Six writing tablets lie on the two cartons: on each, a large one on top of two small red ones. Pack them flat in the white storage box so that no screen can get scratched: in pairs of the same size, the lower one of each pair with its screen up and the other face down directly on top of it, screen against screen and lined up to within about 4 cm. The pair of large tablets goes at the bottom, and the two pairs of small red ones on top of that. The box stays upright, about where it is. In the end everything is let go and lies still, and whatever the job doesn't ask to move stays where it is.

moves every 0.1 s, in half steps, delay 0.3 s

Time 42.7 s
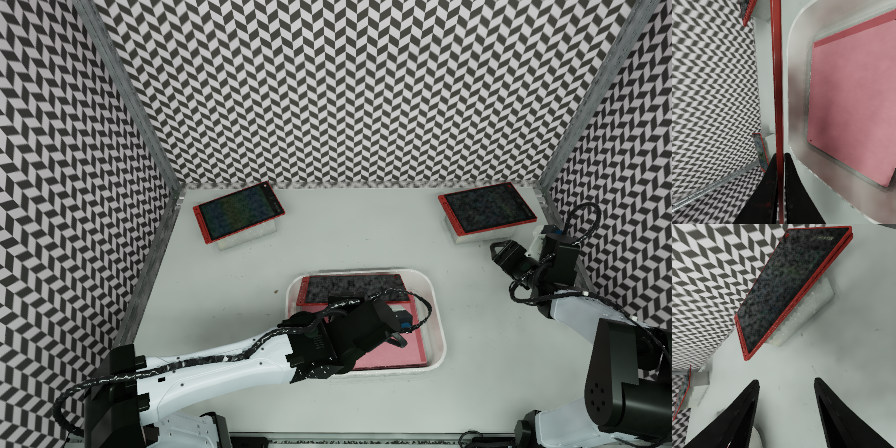C551 R599696385486556581571563469054 L506673341513561578500579439005

R525472552524514520500 L509508496504490505496
R525468550525512511500 L508506499506490504496
R526468548523510507500 L505504502506490504496
R525470546522510505500 L504504500506492504496
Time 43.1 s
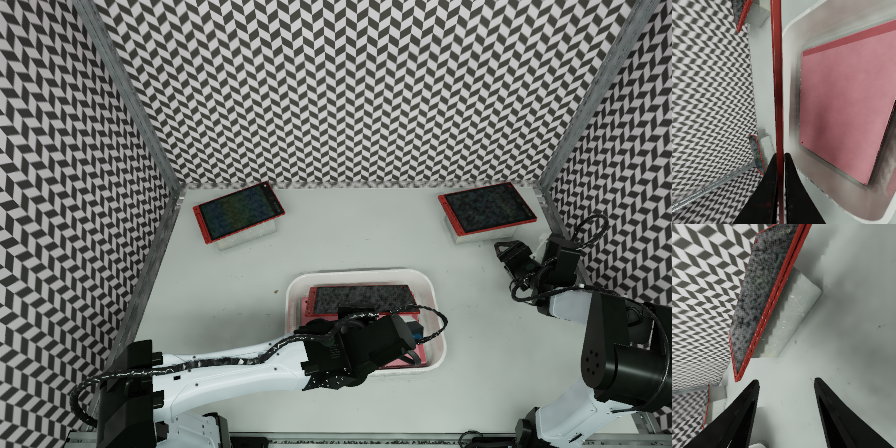C551 R603702388484554583556574463054 L509675336513563577500578437005

R524472544522508505500 L505504502506492504496
R523476542522508505500 L505504502506494504496
R524476540519508504500 L505504502504494505496
R522470539521508502500 L502502505504494505496
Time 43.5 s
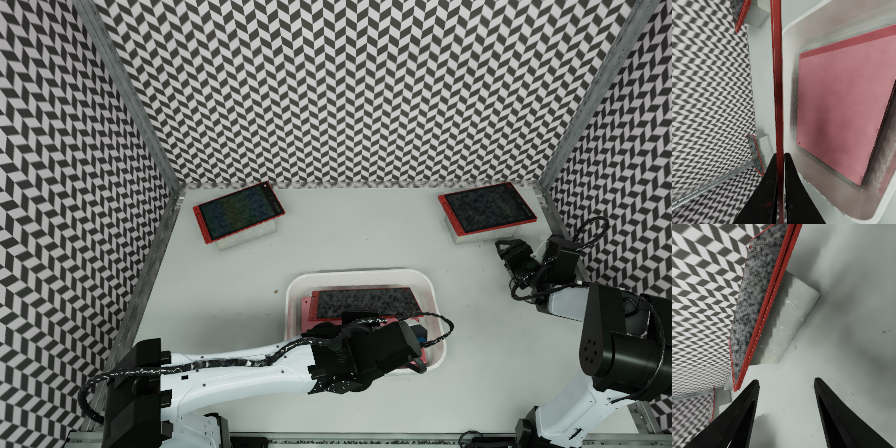C551 R604704391483552584552577462054 L511676335512562577501578437005

R519464538521508502500 L501502506505494506496
R517462534521508502500 L500502509507494506496
R516464532520506500500 L500502509507494506496
R516466532520506500500 L500500509507494506496
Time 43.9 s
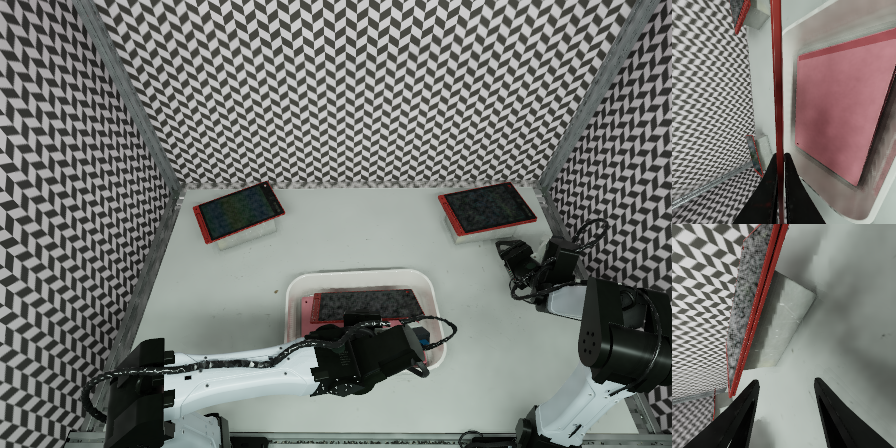C551 R605706392483552584550578462054 L512676334512563577502577437005

R516466532520506500500 L500502509505494506496
R515468528517506499500 L501500506504496505496
R512470521514504498500 L497498503
R509474516512504497500 L496498502
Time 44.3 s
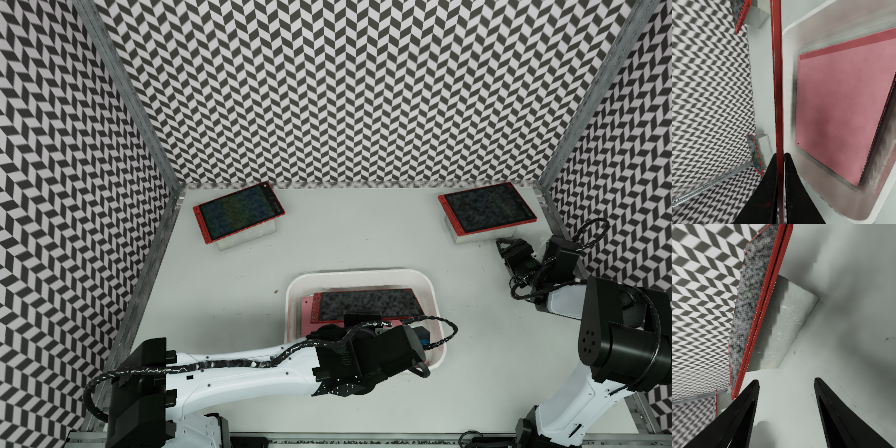C551 R605705393483550585549579463054 L512677335511562578502578437005

R507484510510502498500
R504492505
hold
hold
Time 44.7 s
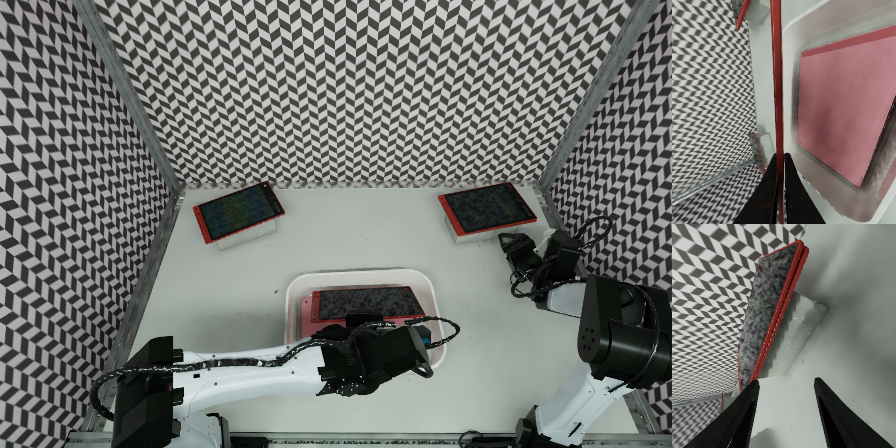C551 R606702396484545588548581467054 L512677335509561579501579439005

R500506496
R500506496
R498506496
R498506496
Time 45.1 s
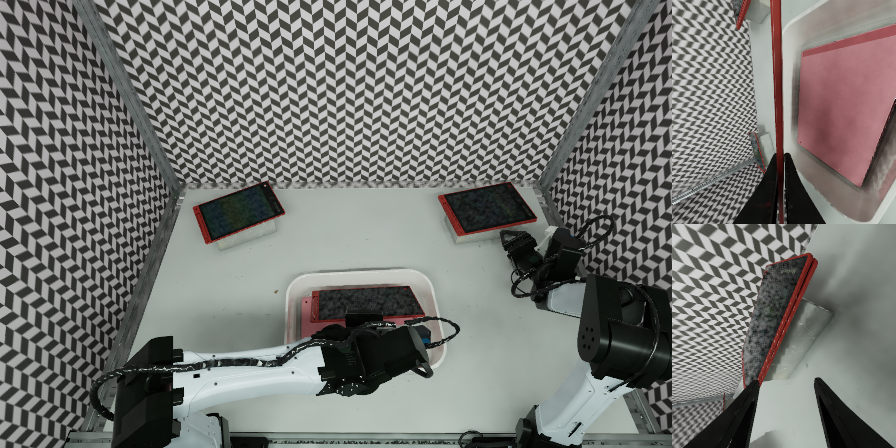C551 R607700396485543589548582469054 L512677335509561579501579439005

R498506496
R498506496
R498506496
R498506496
R498506496
R498506496
R498506496
R498506496
R499506498
R499504498
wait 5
R495500522499504512522 L501512506
R490502542498506525522 L499524513
R484500568498508536512 L500546524496500500496
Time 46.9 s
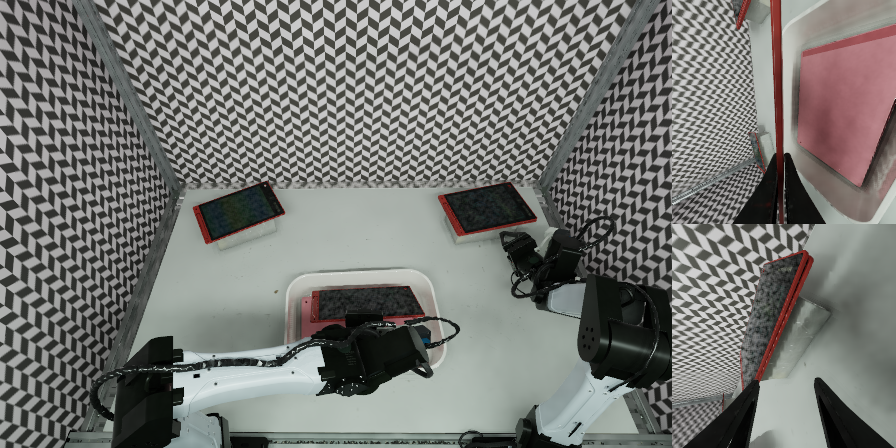C551 R607701396485543589548582468054 L512677335509561579501579439005

R480490588501508541500 L499564533
R477488587502510543500 L500574544495500498496
R478494580498512545500 L505582546494502496496
R485512550493514544500 L511584545494504496496
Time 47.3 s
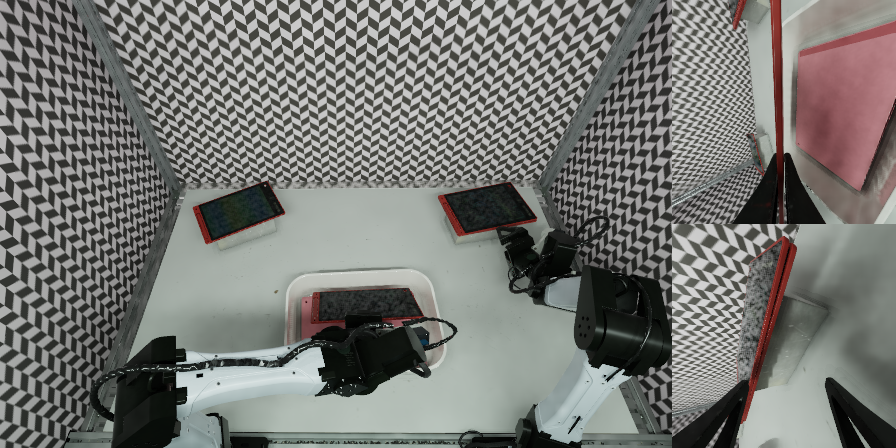C551 R607705401483545588539585464076 L511680336509561578501579438005

R491526528488516542500 L516580545493506494496
R495526504488512532500 L519552533496506495496
R499528492488510523500 L518528521498506495496
R504526474487508515500 L517510508500506496496
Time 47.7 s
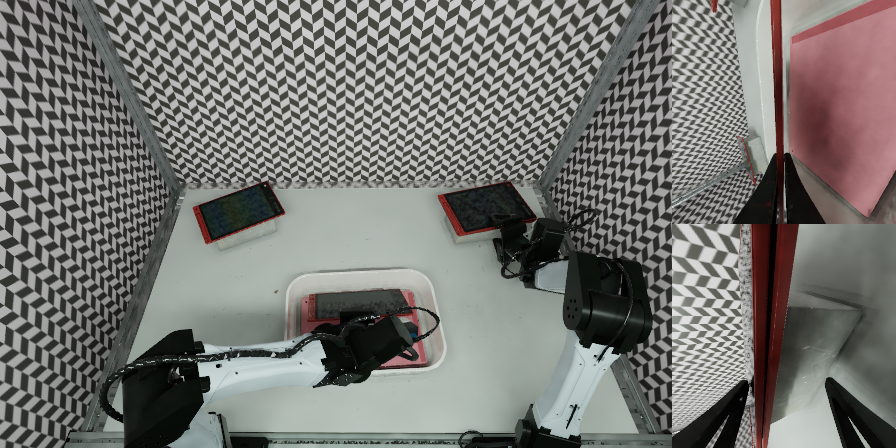C551 R604706412479542588519590462076 L509694344508564576502576435005

R508524459485508511500 L513508505
R507526447484508509500 L506510504
R508526439482508508500 L503512503
R510522439482510508500 L501514502
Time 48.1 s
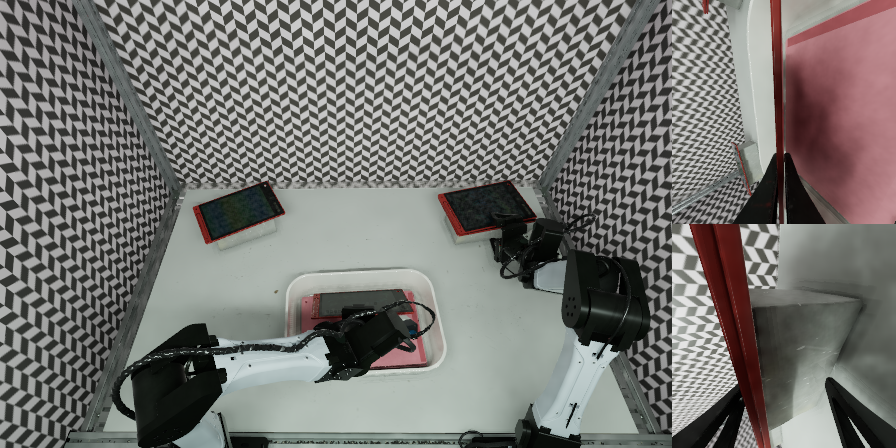C551 R604707412479541589512591461076 L511696346510565576502576435005

R512518442484510507500 L499512503
R510500454489508505500 L499508503
R507484466494506505500
R505476478497504503500
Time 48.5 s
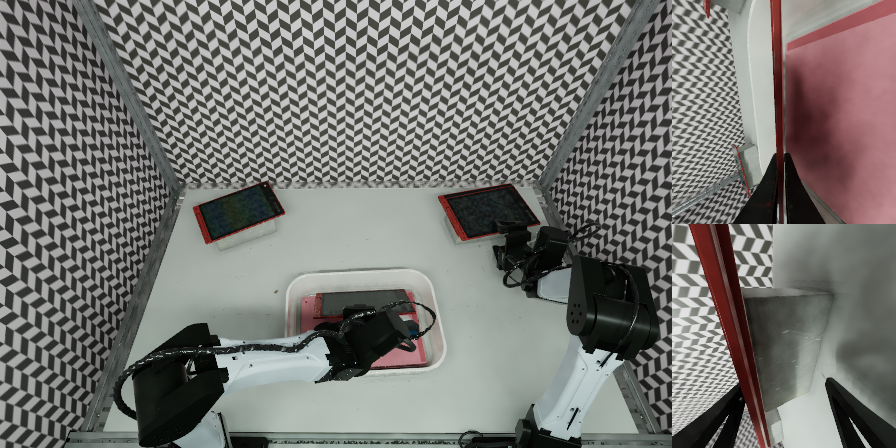C551 R605707405480542589510591459076 L511697346511565575502576435005

R503466488501504502500
R504458494504504500500
R504452498508504499500
R503450501511502500500
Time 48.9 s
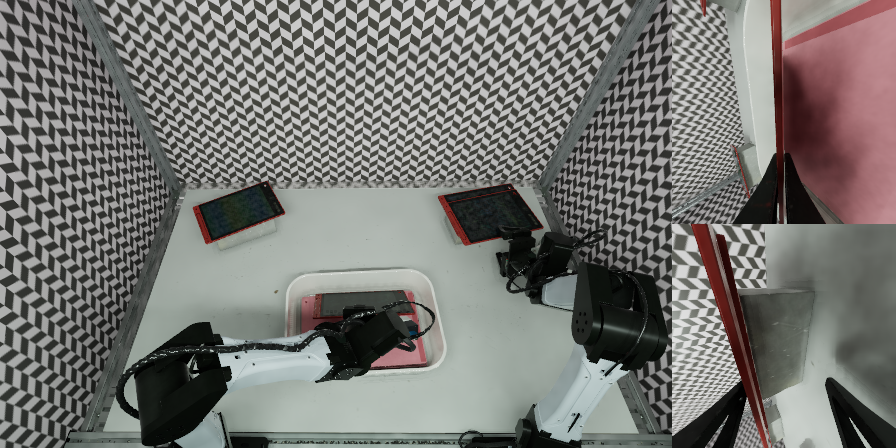C551 R605707400481545587508589456076 L511697346511565575501576434005

R501454506526500504500
R500460511541498508500
R500462515553496511500
R499462522560492513500
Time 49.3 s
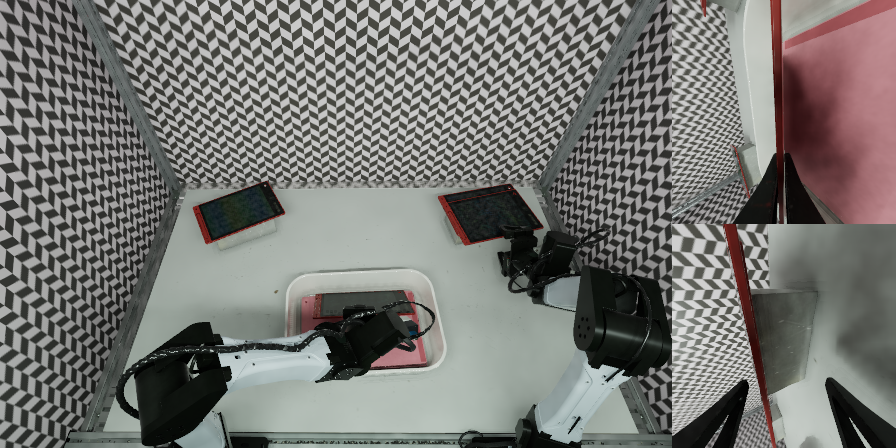C551 R605704399482544588508590457076 L511697346511565575501576434005

R495452524565492513500
R493434523570490510500
R494432516556492508500
R495430509541494504500
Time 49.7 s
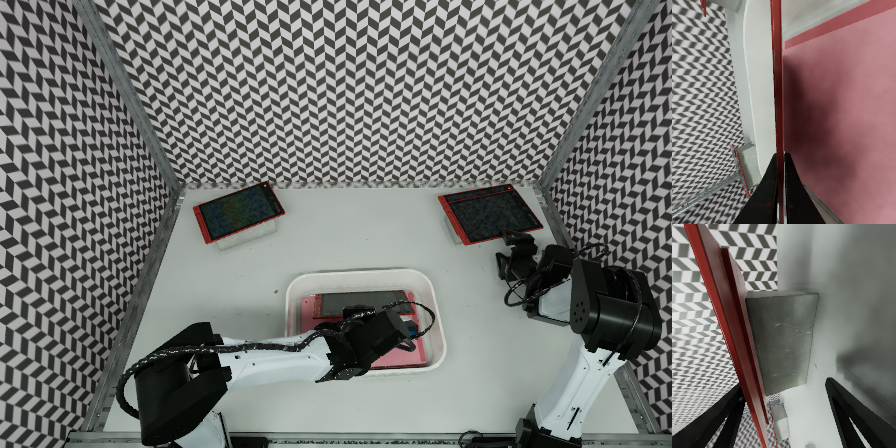C551 R606707400480529594503596471076 L511697346511565575501575434005

R497430508530496500500
R497442508523496498500
R499454507517496499500
R499462507513496501500
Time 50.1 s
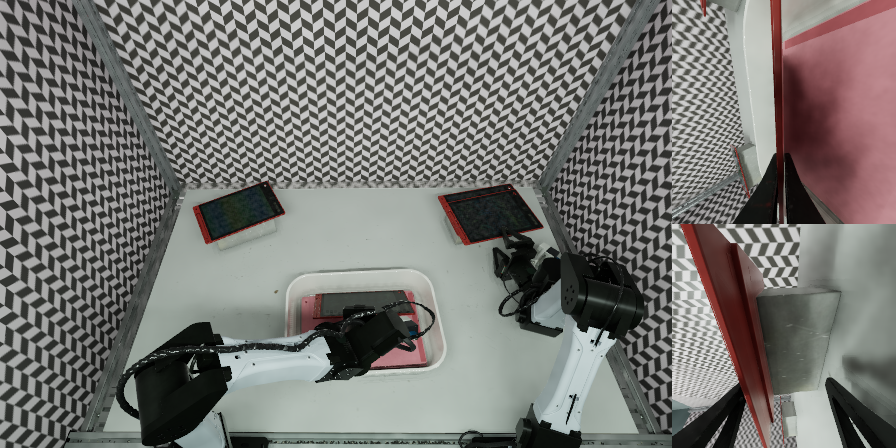C551 R605705402478510597500599490076 L511697346511565575501575434005

R501468506511498500500
R500478504507500501500
R501486502
R501492502
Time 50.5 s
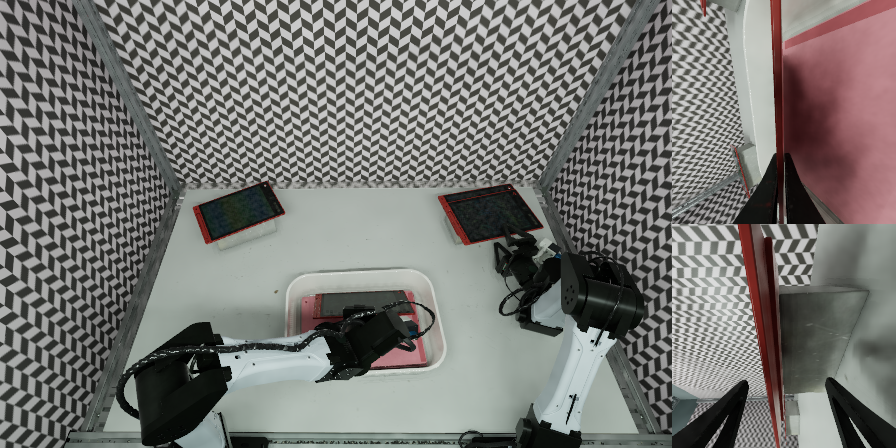C551 R605701402476504597500600496076 L511697346511565575501575434005

R501494502
R501494502
R501494502
R500496500
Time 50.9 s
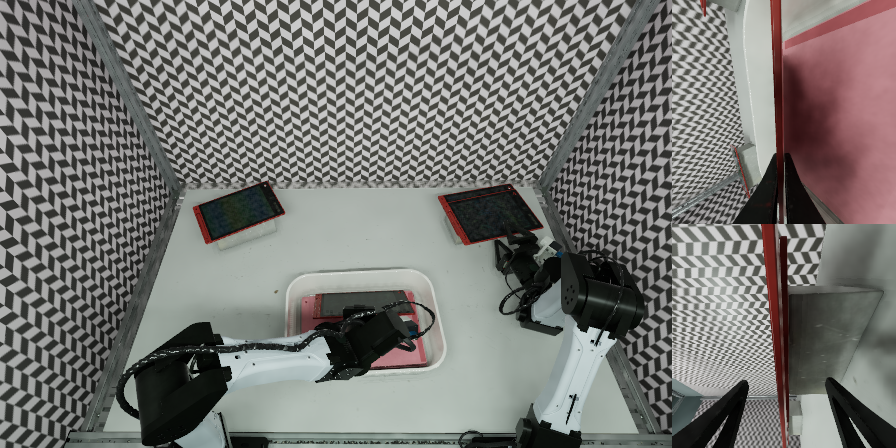C551 R605700403476502597499600498076 L511697346511565575501575434005

R501496502
hold
hold
hold
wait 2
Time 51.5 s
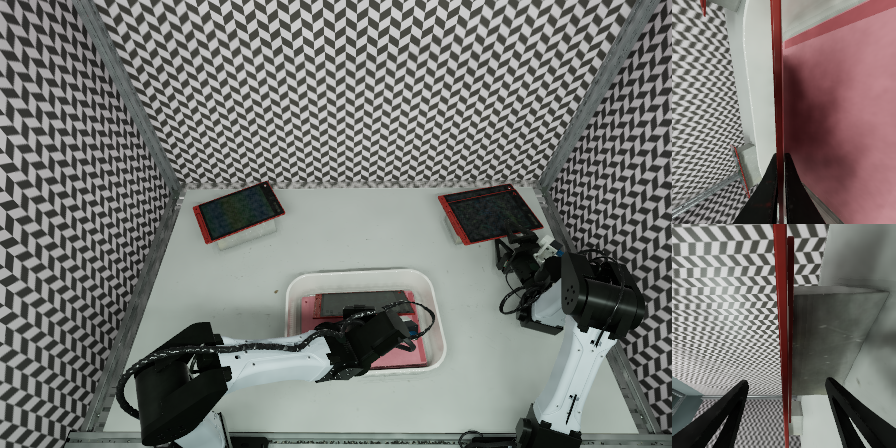C551 R605699403476501597500600499076 L511697346511565575501575434005

R500502500499498498460 L503502503497498497540
R500502500499500498460 L504506505493500499540
R500502500499500498460 L504522500479500498538
R500502500499500498463 L501540493464502498511
R499502498499500498472 L499558483456502500506
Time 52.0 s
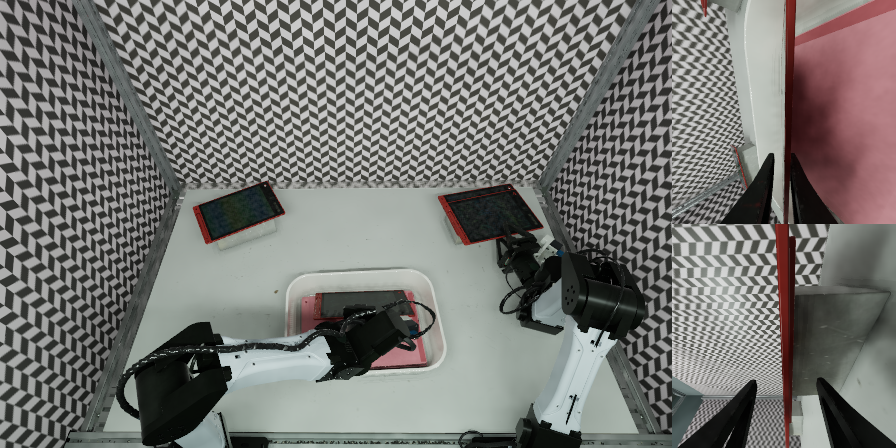C551 R605699403476501597500600499048 L512697347511565575502576434029

R499502498500500500494 L498568475452504500500
L497572464452504501500
R499504498 L495570459454504501500
R499496498 L495556459458504499500
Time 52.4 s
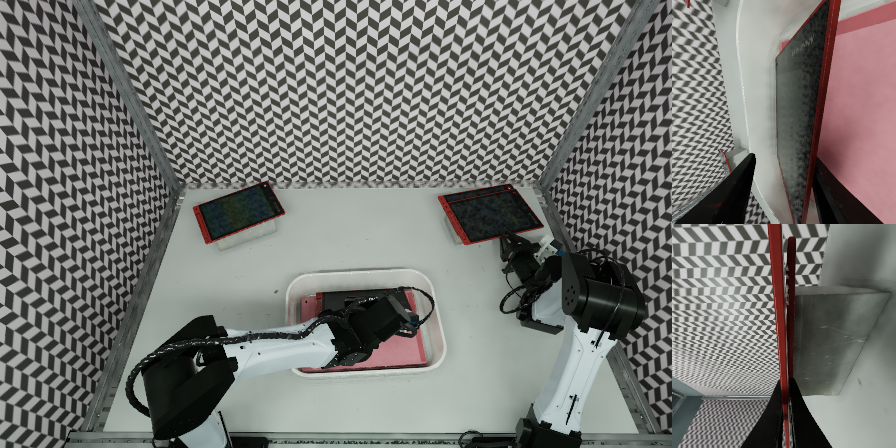C551 R605699403476501597499600499005 L512700348512573567504567426053

R498490496 L496544460461504500500
R497468493 L496516460471502500500
R495448489501500497496 L495494459480502500500
R488428483506500484496 L491464469494502501500
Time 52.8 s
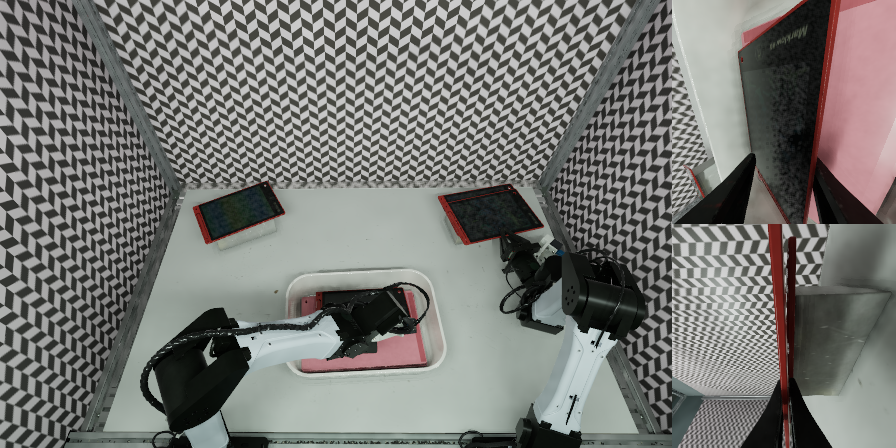C551 R605698403476501597499600499005 L512708345512585552503552414053

R485418481511500471496 L491434480507502501500
R479428477512500458496 L488418492510502498500
R473440475511502451496 L484418503510500498500
R466452473510502448496 L471432509508496499500
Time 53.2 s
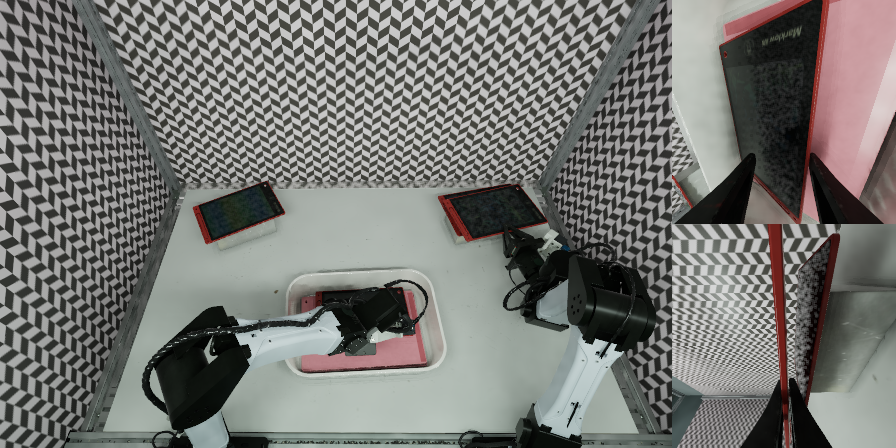C551 R605691402476502597503600499005 L511707342511589545503545411053

R464456472509504446496 L462448508507494501500
R461458471511506445496 L453456512509490500500
R460460470512508444496 L453456517513490499500
R459466468512508444496 L452456519514486498500
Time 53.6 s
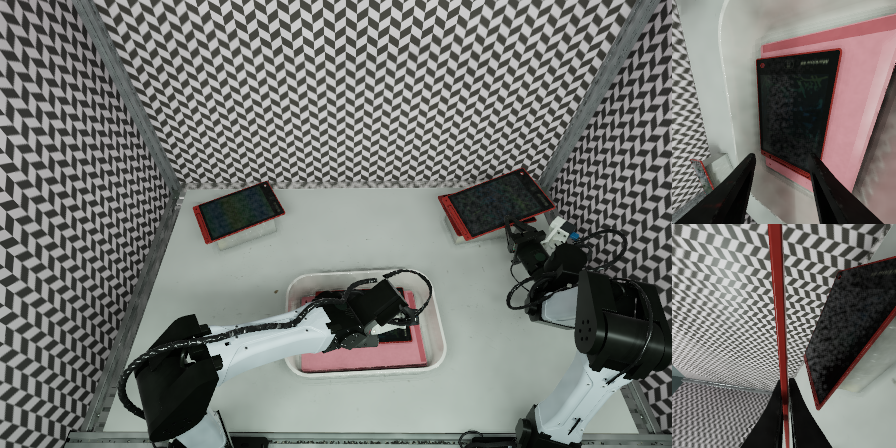C551 R601679398476501597526596505005 L511695343514585551506551414053

R462470469512508442496 L449462523513484501500
R461472467512510442496 L444472523514482502500
R459474468512510442496 L443476525512480503500
R457478467512510442496 L442478526514480502500
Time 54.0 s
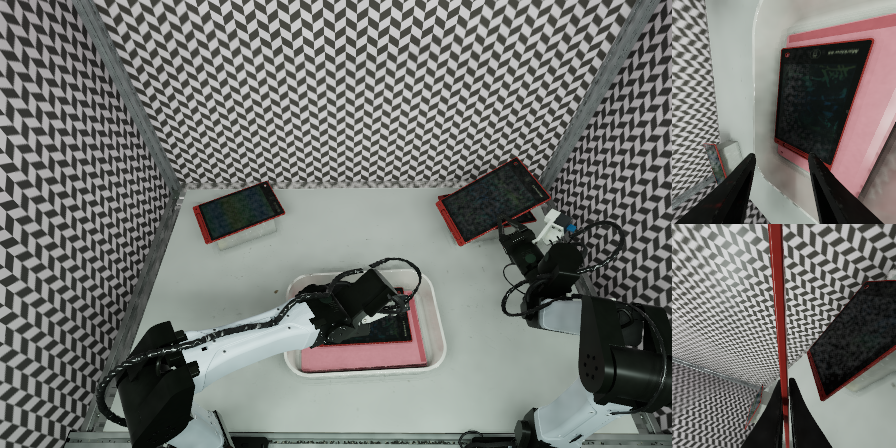C551 R593672393476502597551585511005 L506687348512580558513557419053

R459480466512510442496 L442480526514480502500
R460484465512510444496 L442484526516480502500
R459486466511512445496 L442488526516482502500
R459488466508512444496 L442490528518482501500
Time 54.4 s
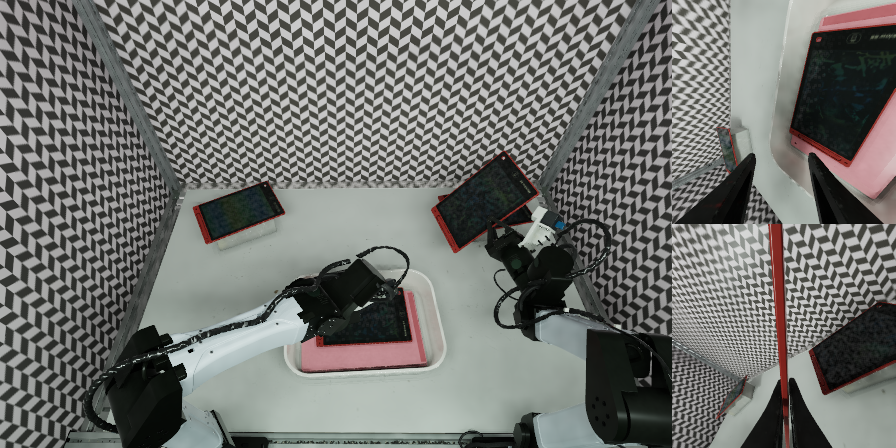C551 R584666387477502597573566516005 L499683353506576565521563425053

R459490466505512443496 L443490530518482501500
R463492466503512442496 L447490532520484500500
R466498467496512443496 L447490532521486502500
R465506470492510442496 L448492532521486502500
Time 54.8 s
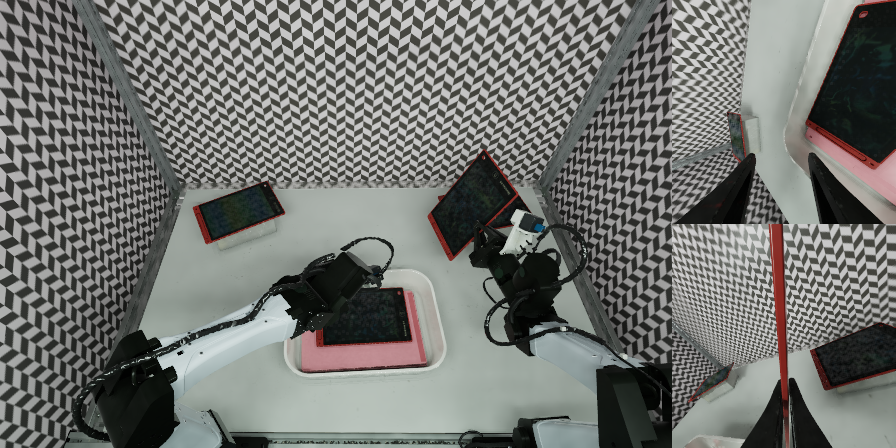C551 R574663381478503598589543518005 L491680359498570571529569433053

R465506470490510443497 L449492533521488502500
R464500472490508443496 L451492533522488501500
R462490473493508444496 L449494533522488501500
R464486474495506445496 L452494535522490501500
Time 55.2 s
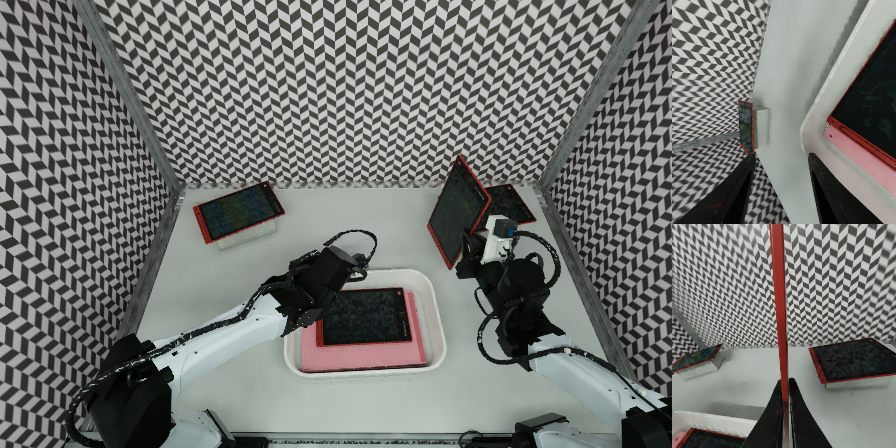C551 R565662375480509598597515518005 L483679365491563577535574443053

R464488474495506445496 L453494536524490500500
R466492473495504445496 L455494536524490500500
R464490472495504445496 L455496536524490500500
R464488472494502446496 L457496537526492499500
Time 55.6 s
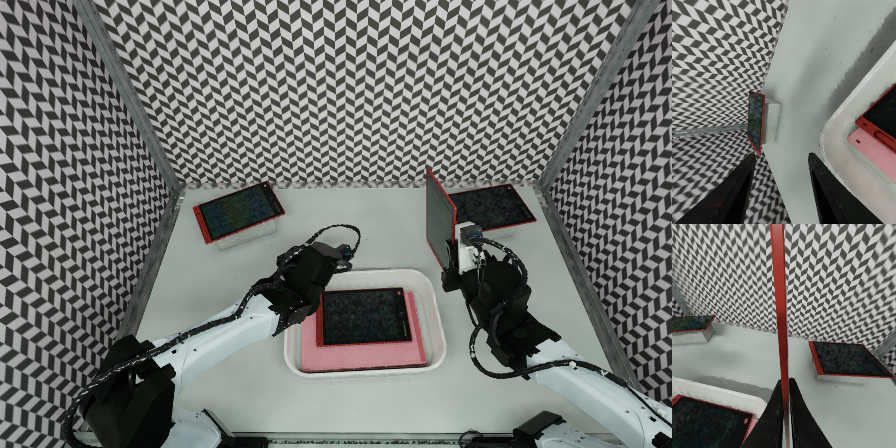C551 R556662369482520596597488521005 L475679371484556581538579453053

R464488472494502448496 L457502537524492500500
R462494473494500448496 L459508536524494500500
R462506473492500447496 L460512538523494503500
R460512474491498445496 L462516537523494503500
